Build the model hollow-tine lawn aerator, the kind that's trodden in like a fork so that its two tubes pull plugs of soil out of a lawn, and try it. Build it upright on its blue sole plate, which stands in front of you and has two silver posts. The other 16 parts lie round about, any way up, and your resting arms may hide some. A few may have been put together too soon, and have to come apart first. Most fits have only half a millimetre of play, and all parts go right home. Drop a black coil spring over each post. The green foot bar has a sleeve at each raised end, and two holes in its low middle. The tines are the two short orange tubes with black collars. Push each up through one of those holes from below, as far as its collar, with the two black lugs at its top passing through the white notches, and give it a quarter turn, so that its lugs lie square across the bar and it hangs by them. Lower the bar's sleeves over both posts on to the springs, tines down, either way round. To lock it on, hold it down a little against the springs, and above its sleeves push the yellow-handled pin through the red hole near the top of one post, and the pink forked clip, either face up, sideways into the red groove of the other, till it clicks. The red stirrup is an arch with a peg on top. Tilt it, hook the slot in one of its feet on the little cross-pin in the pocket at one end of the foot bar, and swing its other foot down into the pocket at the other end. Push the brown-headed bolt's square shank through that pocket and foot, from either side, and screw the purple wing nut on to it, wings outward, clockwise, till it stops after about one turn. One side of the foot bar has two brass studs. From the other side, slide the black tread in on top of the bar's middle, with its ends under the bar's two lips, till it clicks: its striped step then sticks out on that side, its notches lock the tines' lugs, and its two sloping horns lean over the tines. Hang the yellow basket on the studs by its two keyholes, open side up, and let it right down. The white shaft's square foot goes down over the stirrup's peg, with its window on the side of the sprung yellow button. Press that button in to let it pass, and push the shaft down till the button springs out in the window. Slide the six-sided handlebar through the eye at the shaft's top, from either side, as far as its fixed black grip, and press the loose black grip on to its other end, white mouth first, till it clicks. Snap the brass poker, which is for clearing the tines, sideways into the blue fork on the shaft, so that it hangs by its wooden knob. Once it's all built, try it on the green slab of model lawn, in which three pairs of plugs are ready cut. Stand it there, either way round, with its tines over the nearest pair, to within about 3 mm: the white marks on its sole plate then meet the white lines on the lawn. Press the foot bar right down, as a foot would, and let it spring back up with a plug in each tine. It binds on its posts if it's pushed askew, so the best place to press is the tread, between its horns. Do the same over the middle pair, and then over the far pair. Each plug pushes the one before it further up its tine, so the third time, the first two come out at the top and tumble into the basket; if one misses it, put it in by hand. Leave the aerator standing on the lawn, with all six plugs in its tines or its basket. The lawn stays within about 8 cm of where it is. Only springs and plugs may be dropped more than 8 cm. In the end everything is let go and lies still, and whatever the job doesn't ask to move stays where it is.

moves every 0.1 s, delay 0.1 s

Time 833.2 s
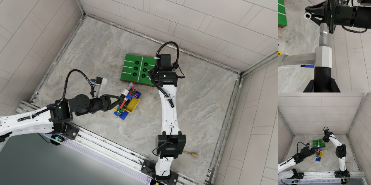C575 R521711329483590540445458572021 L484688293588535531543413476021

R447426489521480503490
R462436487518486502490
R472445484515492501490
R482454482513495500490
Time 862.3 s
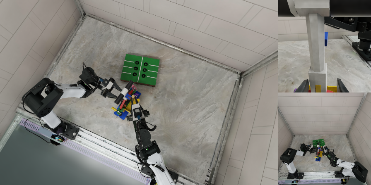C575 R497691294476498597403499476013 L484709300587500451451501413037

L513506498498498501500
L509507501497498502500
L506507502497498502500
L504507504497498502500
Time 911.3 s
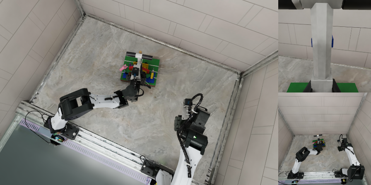C575 R556710273503591542400500508025 L505710347519498598598498481022

L483602487489499541490
L482607489487499543490
L480613490484499546490
L480613492483499545490
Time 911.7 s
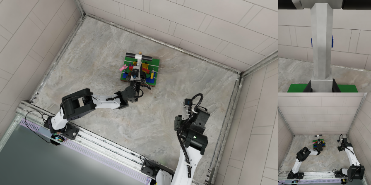C575 R556710273503591542400500508025 L505710346518495598598498482022

L479613492482500545490
L478613492482500543490
L476613492482499542490
L476612490483499542490
L477611488484499542490
L479612488484499543490
L480612488484499544490
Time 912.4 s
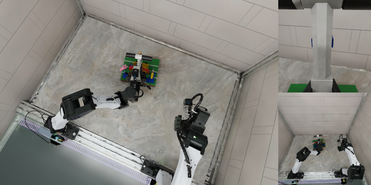C575 R556710273503591542400500508025 L505710346518495598598498482022

L479612489483499544490
L478612491483499544490
L486582494487500533490
L494552496491500521490
L497529496493501514490
L499508497496501508490
L499492497497501504490
L499475497499501501490
L499472496
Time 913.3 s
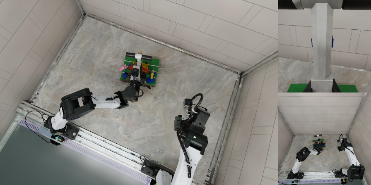C575 R556710273503591542400500508025 L504709346518496598598498482022

L499473496
L500482496
L500488496
L500490496
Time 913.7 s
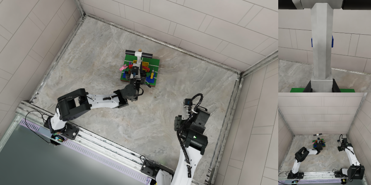C575 R556710273503591542400500508025 L504704347518496598598498482022

L499490496
L499490495
L499489495
L499490496
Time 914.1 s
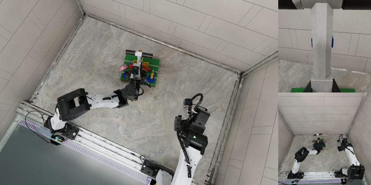C575 R556710273503591542400500508025 L504704347518496598598499482022

L500493496
L500497496
L500499497
L500499497
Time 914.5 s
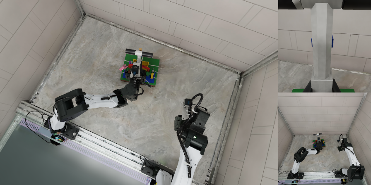C575 R556710273503591542400500508025 L504702347519497598598499481022

L500499497
L500499497
L500499497
L500499498
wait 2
L499492501500499498490
L499484502500500496490
L501478507500500494490
L503472510501501492490
L505473516502501492490
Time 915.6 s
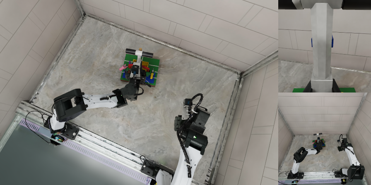C575 R556710273503591542400500508025 L504702346519499598598501481022

L506475521503501493490
L506476526503500493490
L506478529504500492490
L506481526504499492490
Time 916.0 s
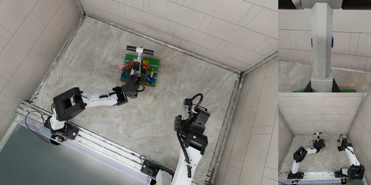C575 R556710273503591542400500508025 L505701350519501598598502481022

L506484522504500491490
L506488515504500492490
L506491511504500493490
L507494510504500494490
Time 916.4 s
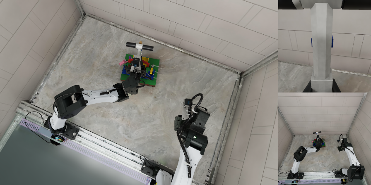C575 R556710273503591542400500508025 L505701354518501598598501482022

L506497510503501495490
L506501509503501496490
L506504509502501496490
L506504509502501496490
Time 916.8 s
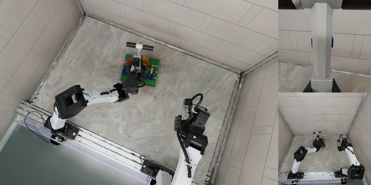C575 R556710273503591542400500508025 L505701354517500598598501483022

L505504509502501496490
L505504509502501497490
L505504509502501497490
L505504509502501497490
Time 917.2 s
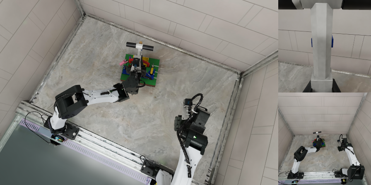C575 R556710273503591542400500508025 L505702354517500598598500483022

L505504509502501497490
L505503508502501497490
L504503507
L503504505
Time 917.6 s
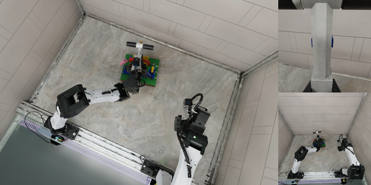C575 R556710273503591542400500508025 L506701356517497599599499483022

L502503502
L501503500
L501503500
L501503500
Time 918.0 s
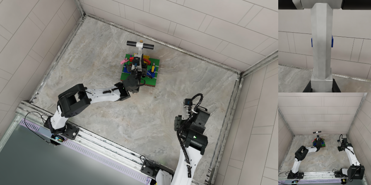C575 R556710273503591542400500508025 L506702357518497598598498482022

L501503499
L501503499
L501503500
L501503500
L501502500
L500502499
L500502499
hold
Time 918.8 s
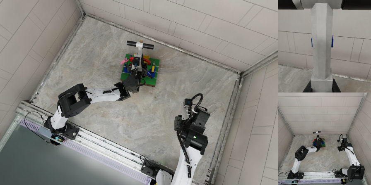C575 R556710273503591542400500508025 L506702357518497598598497482022

hold
L501495500500500499490
L501487500501500497490
L502481500501500496490
L502475500502500495490
L502476500503500495490
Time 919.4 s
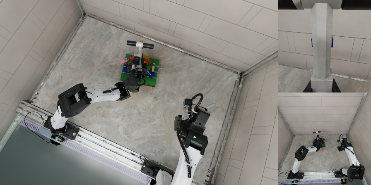C575 R556710273503591542400500508025 L506702357518497598598497482022

L501477499503500494490
L501480498503500495490
L501484498502500496490
L501487498502500497490
L501491498
L501494498501500498490
L501497499501500499490
L502500497
L502502496
L502502494500500500490
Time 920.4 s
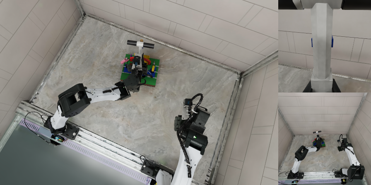C575 R556710273503591542400500508024 L506702358517498598598497482022

L502503491
L502502491
L502502492
L501502492
L501502492
L502502492
L502502492
L500502494
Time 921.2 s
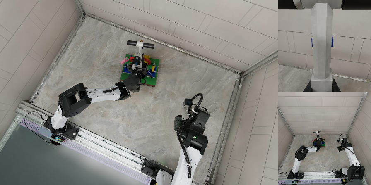C575 R556710273503591542400500508024 L506702357517497598598497483022

L500502495
L500501497
L500501498
L500501498
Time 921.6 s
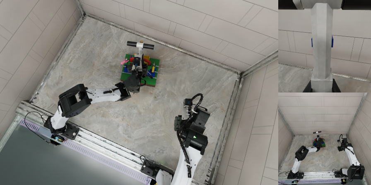C575 R556710273503591542400500508024 L506702357517497599599497483022

hold
hold
L499508498501501504490
L498515497502501506490
L499527497500501510490
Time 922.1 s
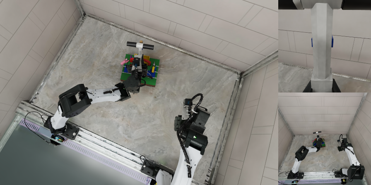C575 R556710273503591542400500508024 L506703356517497598598497483022

L500538498498500515490
L497553501494499519490
L495567503491498522490
L491575502489498524490
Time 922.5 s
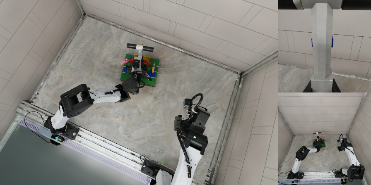C575 R556710273503591542400500508024 L506706356519495598598498481022

L487580501488498525490
L485588497487498529490
L484598493486498534490
L483606492486498538490
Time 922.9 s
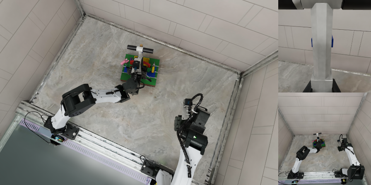C575 R556710273503591542400500508024 L506710356519497598598498480022

L481616491484498543490
L478622492482497546490
L476629493480497548490
L475628494479497547490
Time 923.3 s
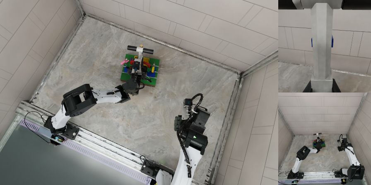C575 R556710273503591542400500508024 L506710355519495598598498481022

L475629495478497547490
L473628494478497546490
L472628494478497544490
L473628492479497544490
L474627490480498544490
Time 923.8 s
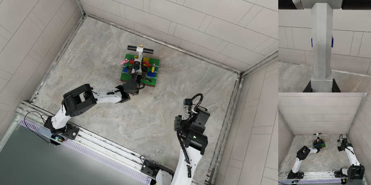C575 R556710273503591542400500508024 L506710356519495598598498481022

L475627490480498545490
L476627490481498546490
L475627492480497546490
L474628493479497546490
L483593497485498534490
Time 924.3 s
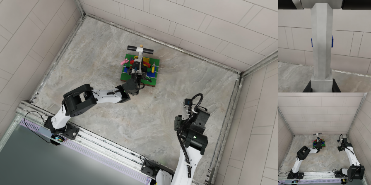C575 R556710273503591542400500508024 L506710355519495598598498481022

L492559501491498522490
L495534502495498515490
L498509503498498507490
L498492503500499504490
L498474503502499500490
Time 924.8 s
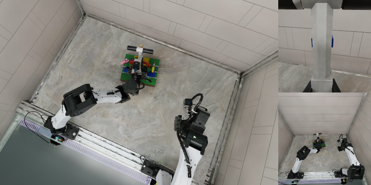C575 R556710273503591542400500508024 L506710355519495598598498481022

L498471503
L497469503
L498477503501498502490
L498483503500498503490
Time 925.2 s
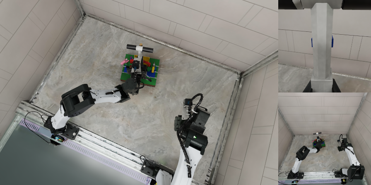C575 R556710273503591542400500508024 L506706355519494598598497481022

L498486503500498503490
L498486503
L498486503
L497486503
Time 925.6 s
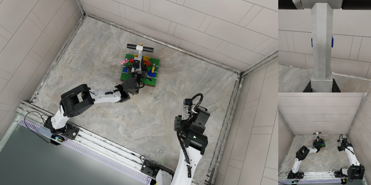C575 R556710273503591542400500508024 L506705355519494598598498481022

L497487503
L497489502
L498493502
L498496501
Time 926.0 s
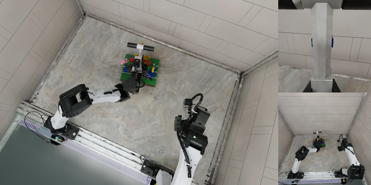C575 R556710273503591542400500508024 L506703356519495598598499481022

L499496501
L499497500
L499497500
L499497500
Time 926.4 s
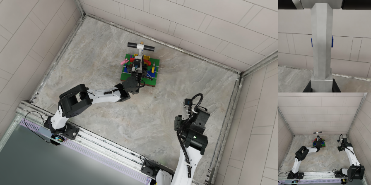C575 R556710273503591542400500508024 L506703356519495598598500481022

L499497500
L499497500
L499498500
hold
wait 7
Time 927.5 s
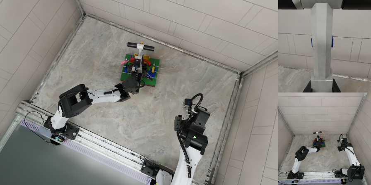C575 R556710273503591542400500508024 L506702356519494598598500481022

L500491501501500497490
L500484502501500495490
L502477505502501494490
L504470507502502493490
L505473513502502493490
L504477518502502493490
L505479522503502493490
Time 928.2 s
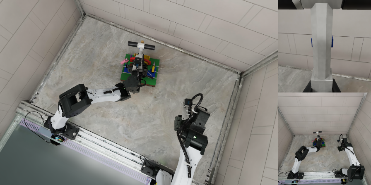C575 R556710273503591542400500508024 L507702357518496598598501483022

L506482525503502493490
L505484526504501493490
L505485525504501493490
L504485517504501493490
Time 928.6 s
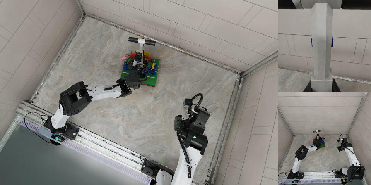C575 R556710273503591542400500508024 L507701363517497599599501483022

L504485512504502493490
L504485508504502493490
L504485507504502493490
L504485507504502493490
L504485507504502493490
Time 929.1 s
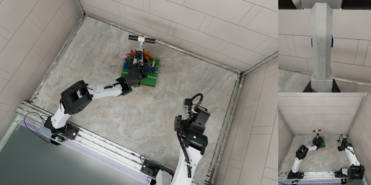C575 R556710273503591542400500508024 L507701365516497599599501484022

L503485506504502494490
L503486503504502494490
L502486501503501494490
L501486499503501494490
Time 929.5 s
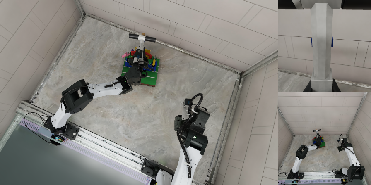C575 R556710273503591542400500508024 L508701367517496598598501483022

L501487498503501495490
L500487498503501495490
L500487498503500495490
L499488498502500495490
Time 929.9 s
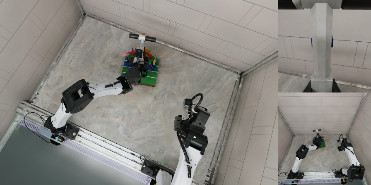C575 R556710273503591542400500508024 L508701367518495598598500482022

L499489498502500496490
L499492498501500497490
L500493498
L500494499
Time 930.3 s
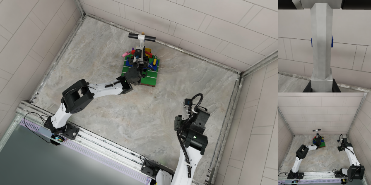C575 R556710273503591542400500508024 L508700367518494598598498482022

L500495499
L500495499
L500495499
L500495499
L500496499
L499496499
L499496500
L499496500
L499496500
L499496499
L499496500
L499496500
L499496500
L500496499
L500497499
L500497500
L499497500
L500497500
L500497500
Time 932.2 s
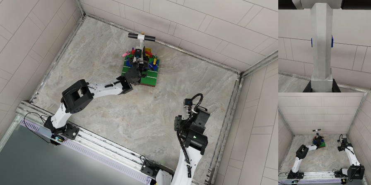C575 R556710273503591542400500508024 L508699367518494598598497482022

hold
hold
hold
hold
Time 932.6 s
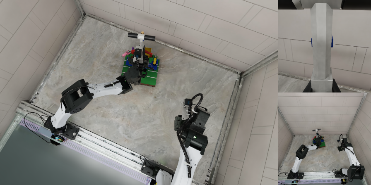C575 R556710273503591542400500508024 L508698367517493598598497482022

L501504498
L502505496500500501490
L501509497
L501512498
L501516498
L502521498500500502490
L502520498
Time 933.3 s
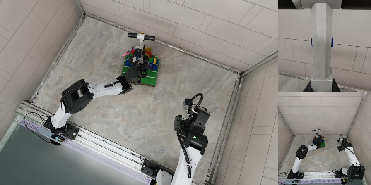C575 R556710273503591542400500508024 L508698367517493598598497483022

L502521498
L502522498499500503490
L502522498499500503490
L502522498499500503490
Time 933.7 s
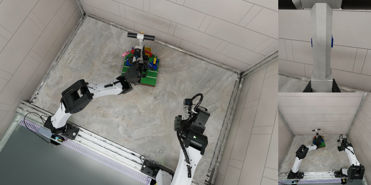C575 R556710273503591542400500508024 L508698367517493598598496483022

L503522498499500503490
L503522498499501504490
L503523499499501504490
L502523500498501504490
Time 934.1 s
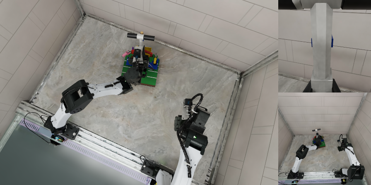C575 R556710273503591542400500508024 L508698366516492598598495483022

L501518500498500504490
L501510500
L499506501
L499507501
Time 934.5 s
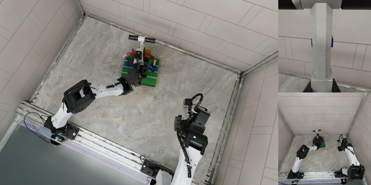C575 R556710273503591542400500508024 L508701366517492598598498483022

L499506501
L499506501
L499506501
L499506501
L499506501
L499505501
L499505501
L500505500
L500505500
L500505500
L500505501
L500505500
L500504500
L500504500
L500504500
L500504500
L500504500
L500504500
L500504500
L500503500
L500503500
L500503500
L501511500498501504490
L502519499497502507490
L502533498495502511490
L502546498493501515490
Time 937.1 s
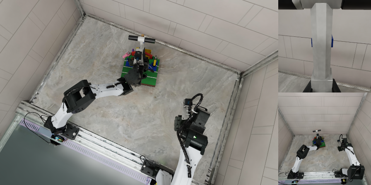C575 R556710273503591542400500508024 L508702366517493598598497482022

L499562500490500520490
L496578502487500524490
L493594501484500527490
L490609498482500530490
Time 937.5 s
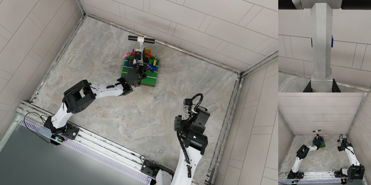C575 R556710273503591542400500508024 L508702366518493598598496482022

L488624494480500534490
L486639491479500538490
L482655488476500545490
L479673485473500552490
